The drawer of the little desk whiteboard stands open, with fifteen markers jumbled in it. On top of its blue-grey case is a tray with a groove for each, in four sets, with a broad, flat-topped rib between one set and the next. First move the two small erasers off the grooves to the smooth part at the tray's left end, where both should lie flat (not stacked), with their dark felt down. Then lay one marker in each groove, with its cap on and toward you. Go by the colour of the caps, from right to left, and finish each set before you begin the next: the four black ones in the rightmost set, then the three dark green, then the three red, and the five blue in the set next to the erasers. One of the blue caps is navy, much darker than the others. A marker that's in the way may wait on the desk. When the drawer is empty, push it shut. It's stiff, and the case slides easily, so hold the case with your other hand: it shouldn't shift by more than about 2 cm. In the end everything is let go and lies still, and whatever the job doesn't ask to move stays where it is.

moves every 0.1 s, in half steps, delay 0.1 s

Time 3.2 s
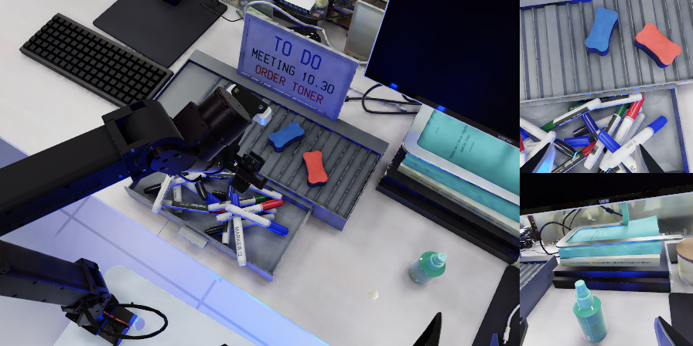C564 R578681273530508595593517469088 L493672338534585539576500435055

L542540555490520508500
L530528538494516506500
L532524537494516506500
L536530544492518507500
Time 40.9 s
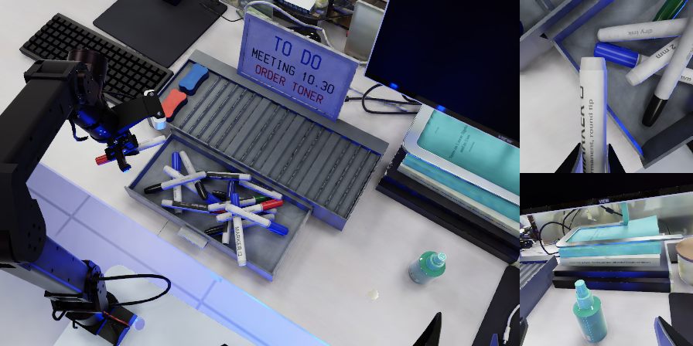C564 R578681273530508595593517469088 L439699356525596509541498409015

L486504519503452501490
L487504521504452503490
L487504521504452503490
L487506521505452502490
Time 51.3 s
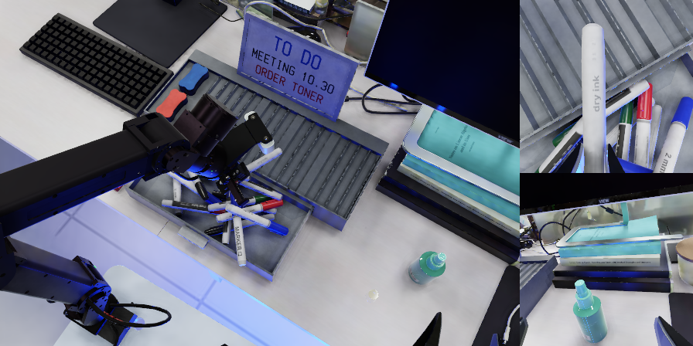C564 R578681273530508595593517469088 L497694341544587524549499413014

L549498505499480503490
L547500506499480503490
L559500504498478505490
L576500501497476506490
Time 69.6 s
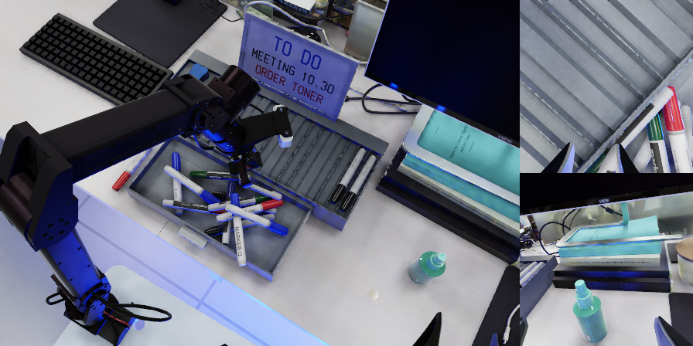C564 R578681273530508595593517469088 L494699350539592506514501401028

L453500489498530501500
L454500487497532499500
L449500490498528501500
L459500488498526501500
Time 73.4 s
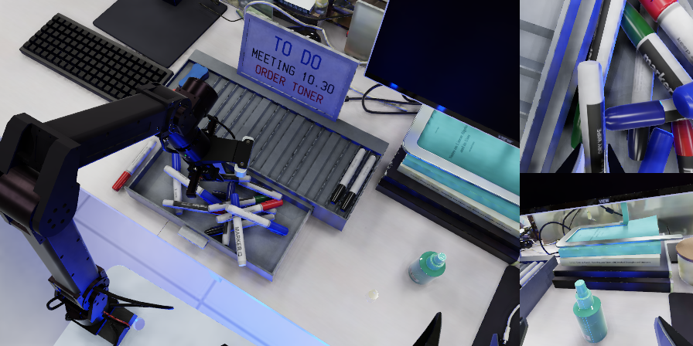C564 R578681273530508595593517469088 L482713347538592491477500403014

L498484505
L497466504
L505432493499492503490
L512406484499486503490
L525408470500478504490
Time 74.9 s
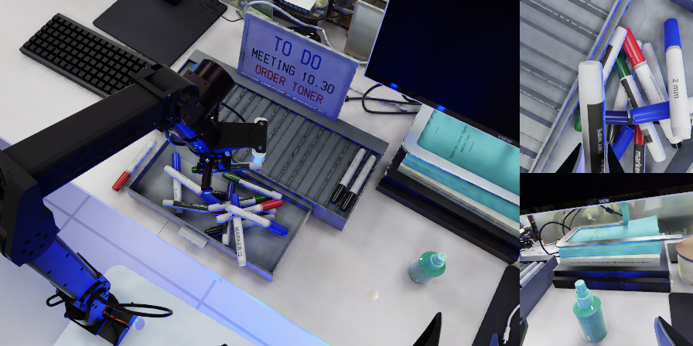C564 R578681273530508595593517469088 L487693343533594498495500400014

L538492465498468505490
L544492460499460507490
L549492457499454507490
L548490459499452507490
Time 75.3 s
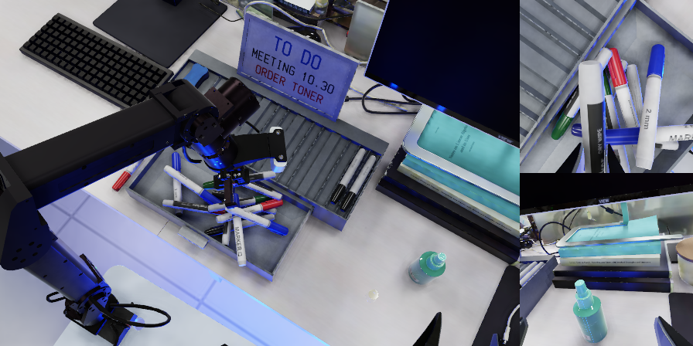C564 R578681273530508595593517469088 L495691334528596504515500401014

L548494459498450508490
L547500458494450510490
L545508457494450510490
L544514455494452510490
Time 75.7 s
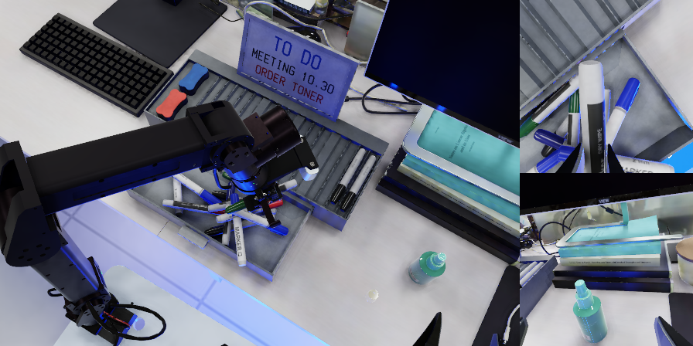C564 R578681273530508595593517469088 L505691326521597509541499409014

L544520455494452510490
L545526457493452508490
L545530457495452507490
L545532457495452507490
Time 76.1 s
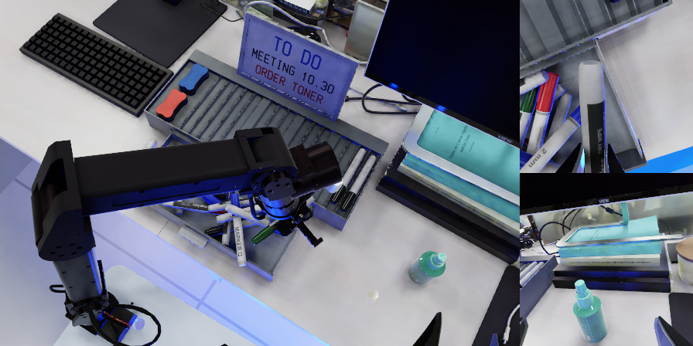C564 R578681273530508595593517469088 L514695316513599509565499424014

L545534457493454508490
L543540458493454508490
L524528473496468505490
L513542486499480503490
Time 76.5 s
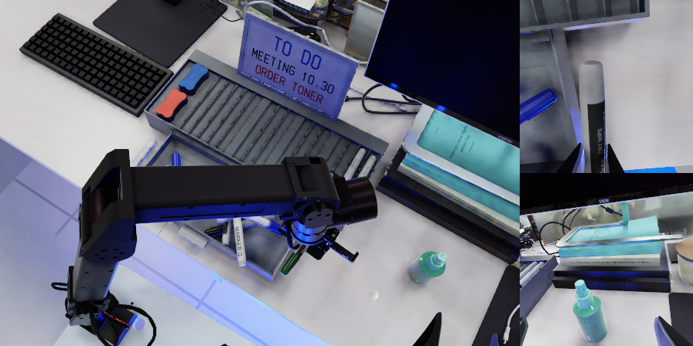C564 R578681273530508595593517469088 L522702308506600507581499442014

L509552495500488500490
L508562493499490503490
L507540496
L506532499
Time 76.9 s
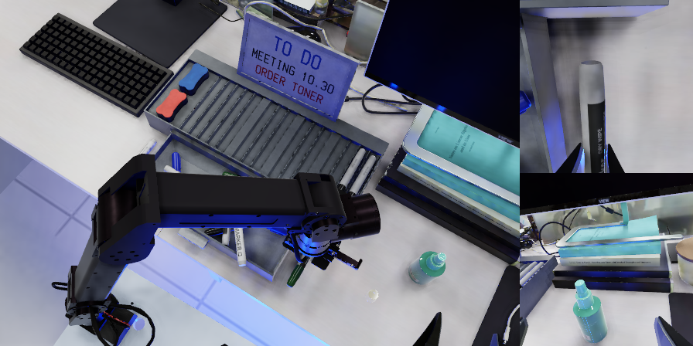C564 R578681273530508595593517469088 L524710307505600507585500448014

L502532499
L500534500
L500528500
L501522502
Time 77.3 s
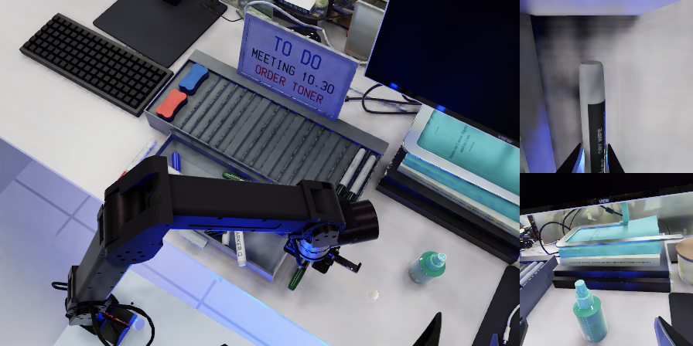C564 R578681273530508595593517469088 L524715307505600507585499448014

L498514501
L498514501
L498518501
L498520501
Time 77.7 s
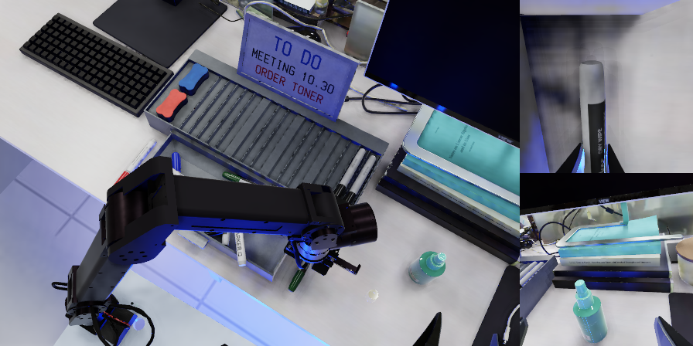C564 R578681273530508595593517469088 L524718307506600507585499448014

L498520501
L498514501500500500514
L497508502500500500506
L497504502
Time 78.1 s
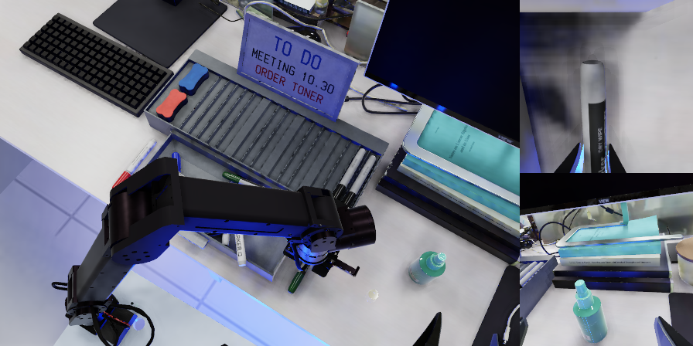C564 R578681273530508595593517469088 L524720307506600507585499448022

L499502503
L498502501
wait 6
L498472501
L497442499503498501500
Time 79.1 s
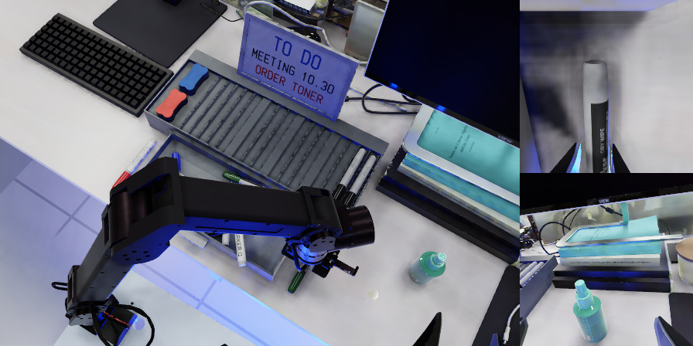C564 R578681273530508595593517469088 L524720307505600507585499448019

L491424505502482499510
L483424507503466498510
L476444511503456501506
L477458513503452501500
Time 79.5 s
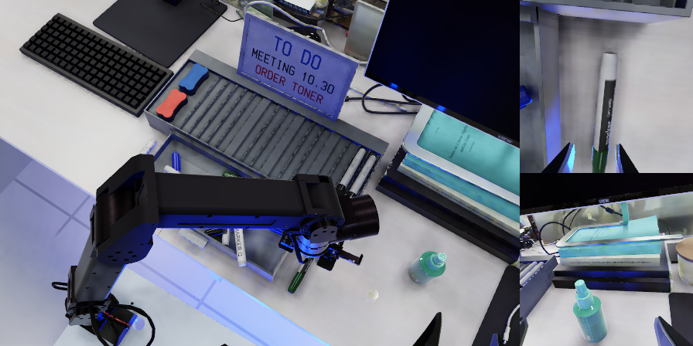C564 R578681273530508595593517469088 L522707308505599510592499462028

L478472514504452500500
L479478516504452500500
L479482516504452500500
L478484514504452500500
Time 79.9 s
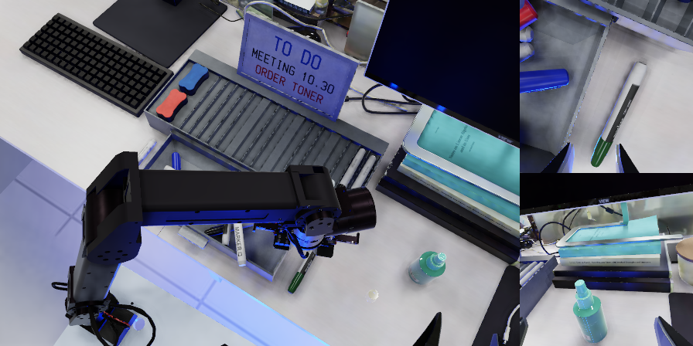C564 R578681273530508595593517469088 L519703310501599513600500490028

L480484513504452500500
L480486513504452500500
L479486516504452500500
L479484516504452500500
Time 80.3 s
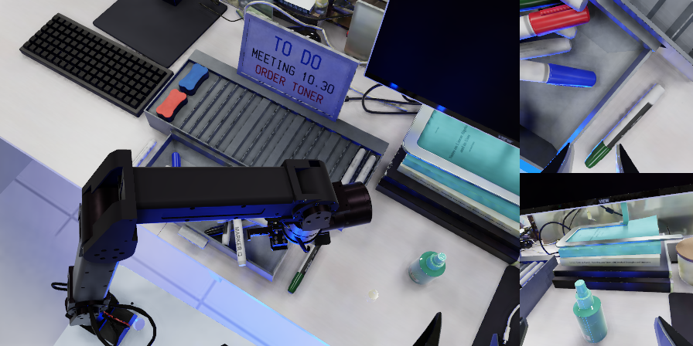C564 R578681273530508595593517469088 L515701313497599515598500519028

L479484516505452502500
L478484514504452503500
L477486513504452503500
L476488514504452503500
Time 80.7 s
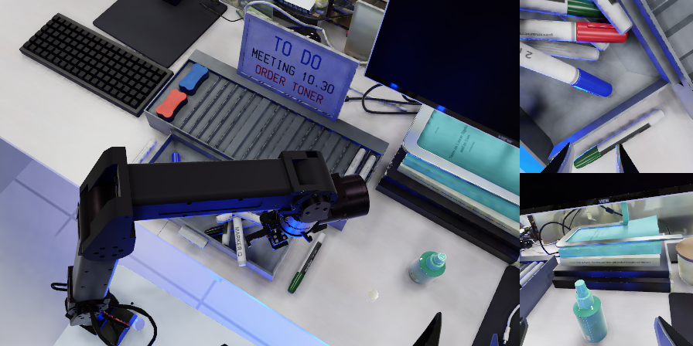C564 R578681273530508595593517469088 L513699315493598516589499546028

L477488513505452504500
L477488513505452504500
L477490513503452505500
L476490514501452506500
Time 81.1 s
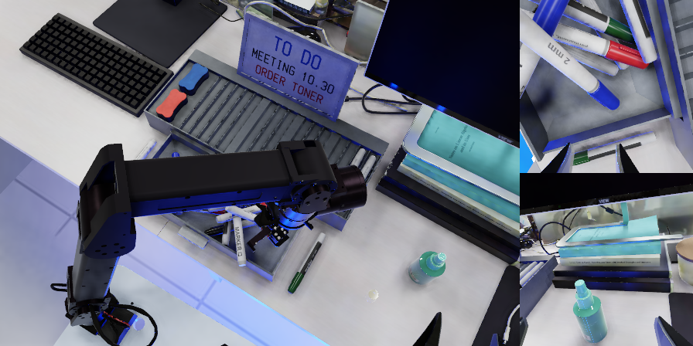C564 R578681273530508595593517469088 L510697317488598516574498567028

L475492512501452506500
L475494509501452506500
L477502508501452506500
L477508508500454504500
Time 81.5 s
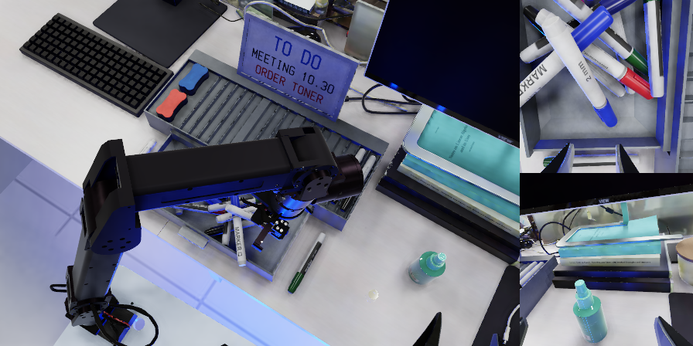C564 R578681273530508595593517469088 L506696320481597513548498587028

L483508503498470505500
L487510501497478504500
L487512498497482504500
L489514501497480504500
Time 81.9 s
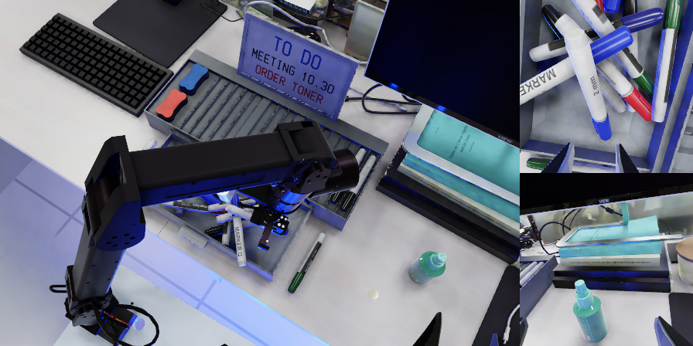C564 R578681273530508595593517469088 L504697322478597509533498594028

L493512499499484503500
L493512499499486503500
L493514499499486503500
L493514499497486504500
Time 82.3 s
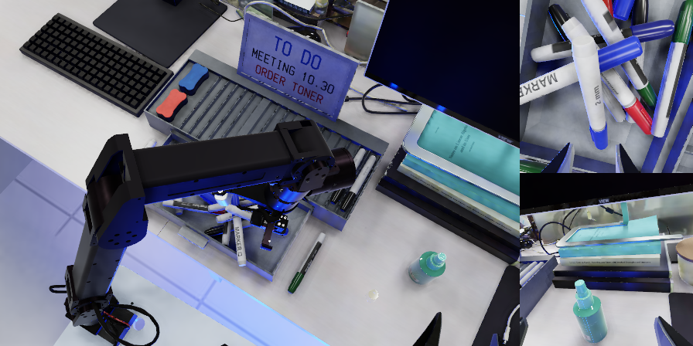C564 R578681273530508595593517469088 L503699322476597508525498597028

L495510498497492504500
L495504496
L495500496
L495502496
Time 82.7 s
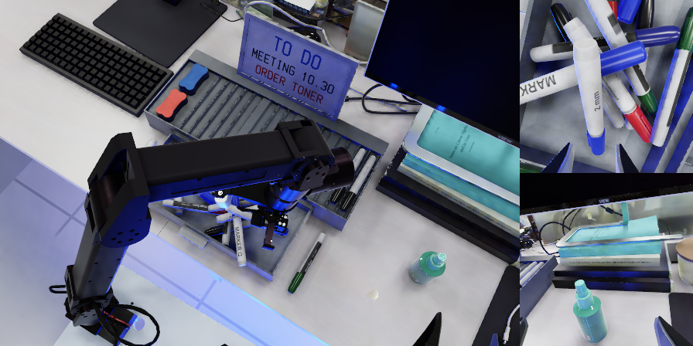C564 R578681273530508595593517469088 L503700323476597507521499598028

L495502496
L495500496
L495500496
L496500497
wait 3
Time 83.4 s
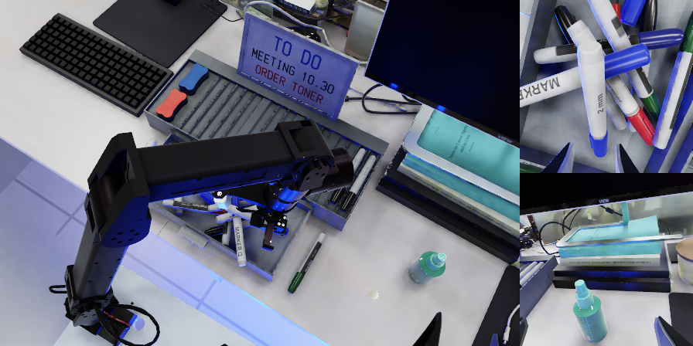C564 R578681273530508595593517469088 L502700322475597506521499598028

hold
L522514495502500503500
L544528492502500508500
L547546490503500510500
L533552493503498510500
L512546500503498505500
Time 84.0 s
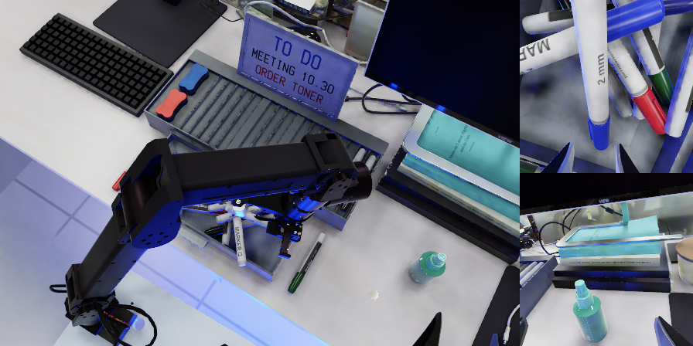C564 R578681273530508595593517469088 L509708320469595506521501598028

L500538504
L495526507
L498522508
L499510507503502498478
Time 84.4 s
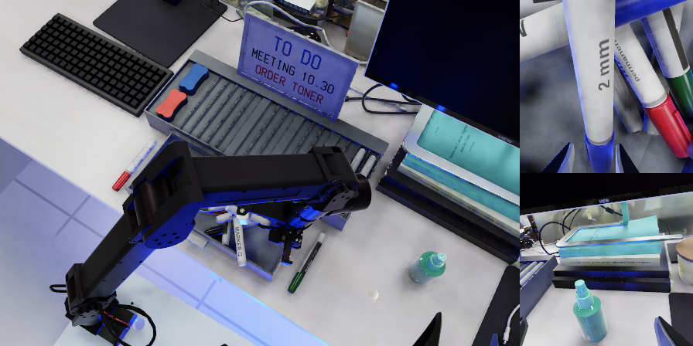C564 R578681273530508595593517469088 L508715320467594506520501598028

L504500507503502496478
L503496505503502498488
L503496505503502498493
L503496505503502498493
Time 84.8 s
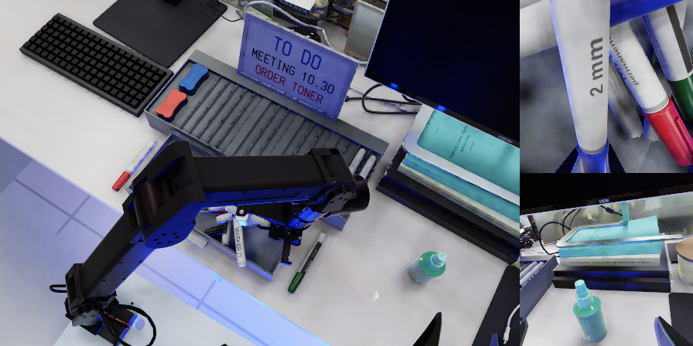C564 R578681273530508595593517469088 L508716320468594506520500598014

L502496503502502499493
L501476502
L501456502
L489424504501506497490
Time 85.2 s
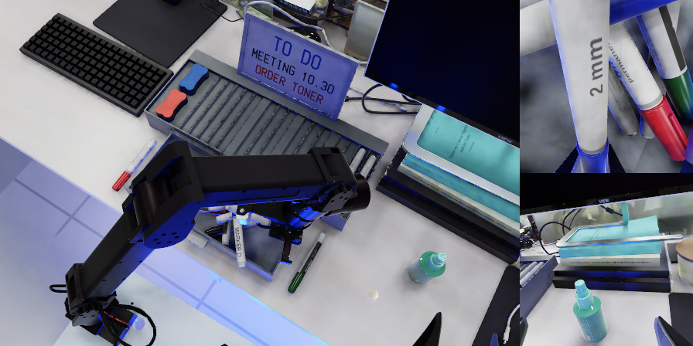C564 R578681273530508595593517469088 L509712321469595507520499598014

L476404506499512498490
L461402512498522497490
L451412518497530495490
L466450512498522497490
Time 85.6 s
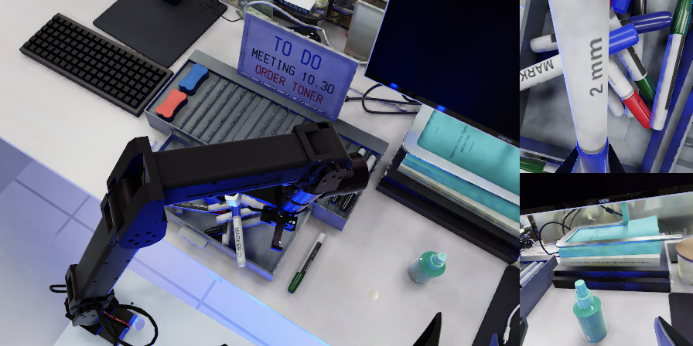C564 R578681273530508595593517469088 L505697322473596509528499596014

L485484506500510500490
L497504499
hold
hold
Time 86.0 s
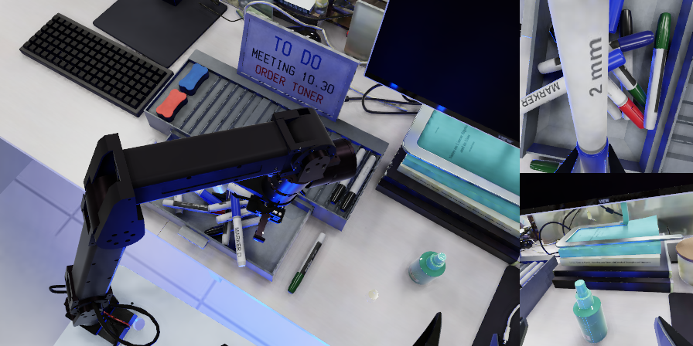C564 R578681273530508595593517469088 L502693323474596511535499594014

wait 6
L486502508499510498490
L473504513497520495490
L454502521497532490490
L447502527496538489490
L443504529495542487490
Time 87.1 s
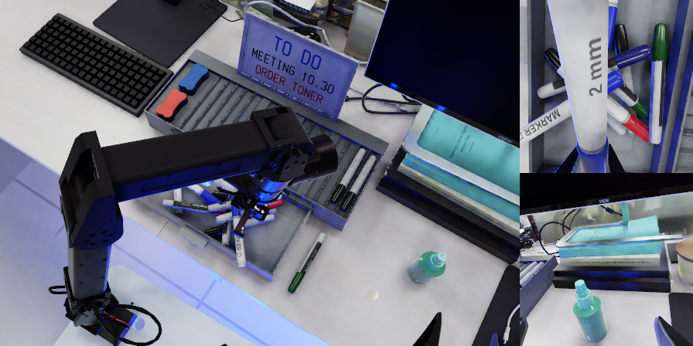C564 R578681273530508595593517469088 L493694326479597512549500587014

L443506529493544488490
L444506527493546488490
L446506526491548489490
L446506526491548489490
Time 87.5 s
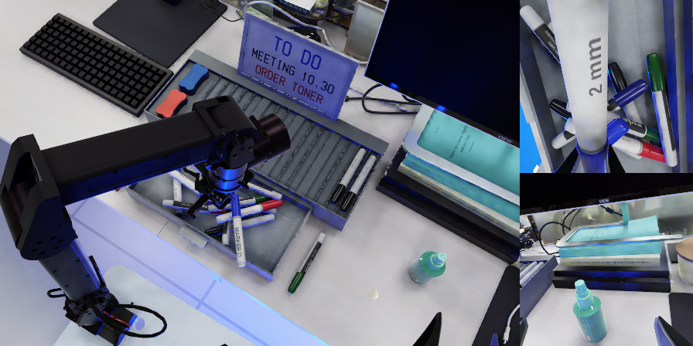C564 R578681273530508595593517469088 L481695331488599511570500571014

L444506527490546490490
L443508525490546490490
L443508525488548491490
L445506524489548492490
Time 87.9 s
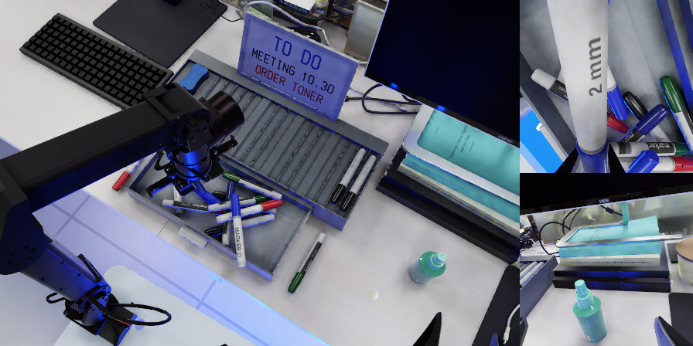C564 R578681273530508595593517469088 L468696336495600506586501551014

L445506524489548492490
L442506523489548492490
L439506522489548492490
L439506522488548495490
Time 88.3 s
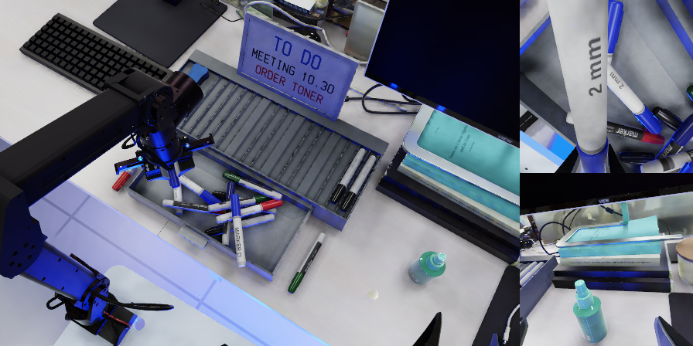C564 R578681273530508595593517469088 L457697341500600499597500525014

L441508521486548496490
L441508521486548496490
L442506523487548498490
L439506522487548498490
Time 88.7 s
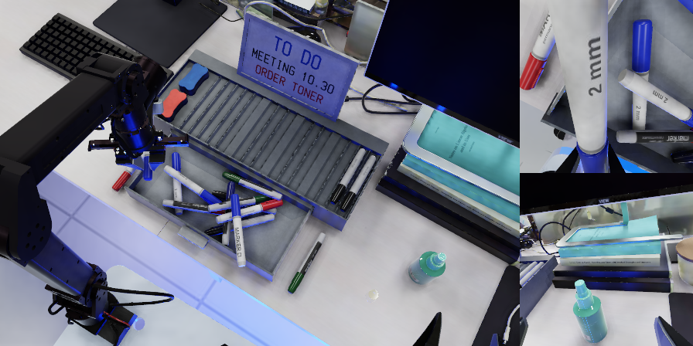C564 R578681273530508595593517469088 L446699345499600491600501502014

L437506523487548501490
L436506524488546502490
L436506524488546502490
L435508522488546502490
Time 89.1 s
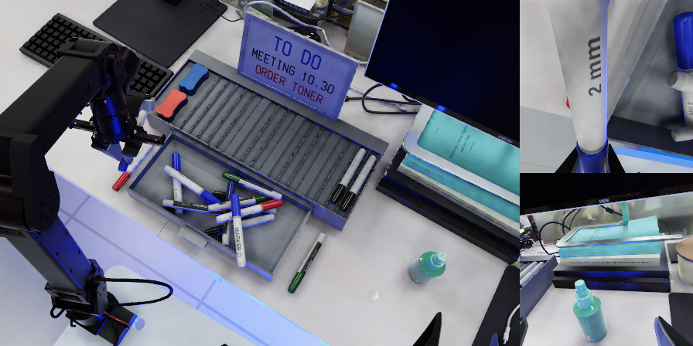C564 R578681273530508595593517469088 L433700351494598483596501471014

L435512522489546504490
L452536517490534503490
L472554511494522501490
L484558509497514499490
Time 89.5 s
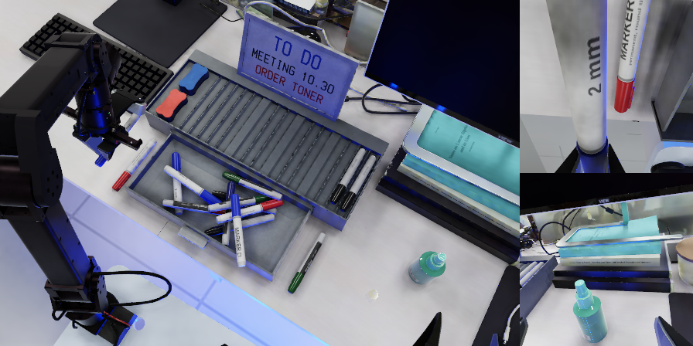C564 R578681273530508595593517469088 L423706353487597478587500451014

L491536509502508499490
L496530509
L500530504
L501532502
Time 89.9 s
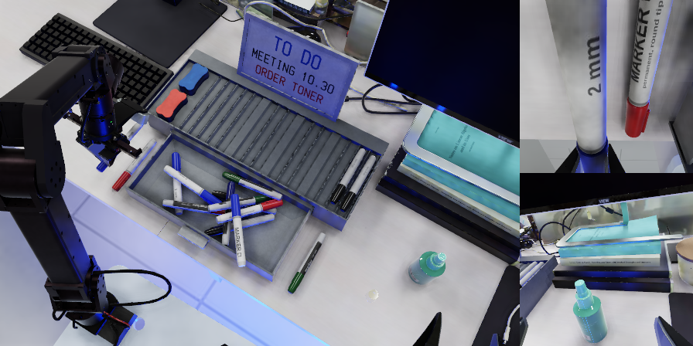C564 R578681273530508595593517469088 L422713354486597478585500447014

L502526503
L502522503
L501514502
L501512502
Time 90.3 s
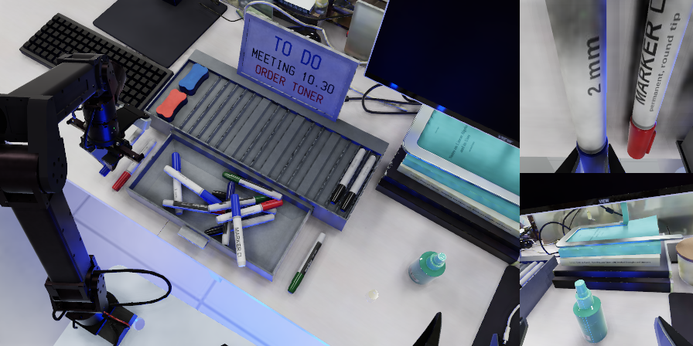C564 R578681273530508595593517469088 L422717354486597478585500447014

L501514502
L501518502
L501518502
L501512502
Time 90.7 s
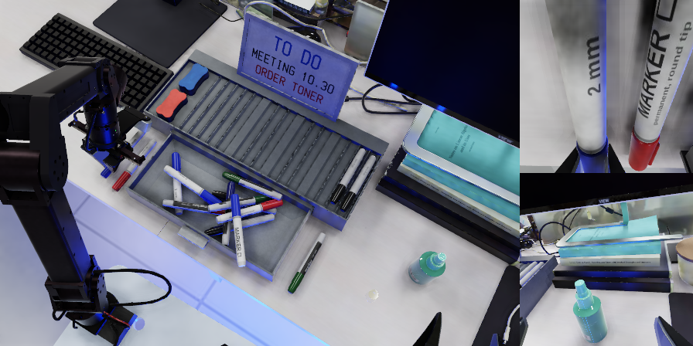C564 R578681273530508595593517469088 L422719354486597478585500447014

L501506502502498499514
L501502502501498497506
hold
hold
